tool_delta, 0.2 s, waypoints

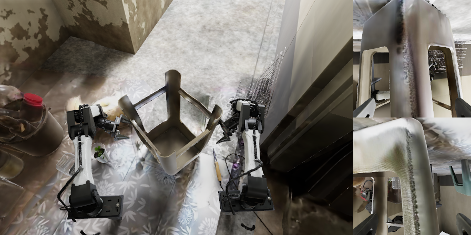R 194 1037 509, -79 48 -38, 42 -3 -91, 93. L -286 1024 540, 91 41 -6, 8 -3 100, 94. Camera 1219, -1 85 52, 100 1 0

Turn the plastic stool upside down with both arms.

R492503494498499502501 L500487499504499494501
